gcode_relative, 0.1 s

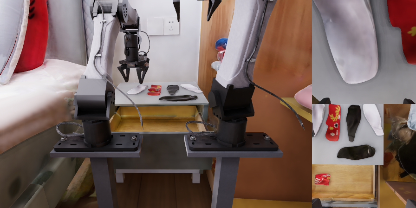R 276 -101 634, 47 0 -88, 1 -100 0, 92. L 443 132 390, 0 0 -100, -49 -87 0, 77. Camera -409 -1 594, 93 4 -35, 3 -100 -3

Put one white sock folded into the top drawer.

T2 G91 G1 X3.2 Y-0.2 Z-0.4 A0.0 B0.1 C0.8 S77.8
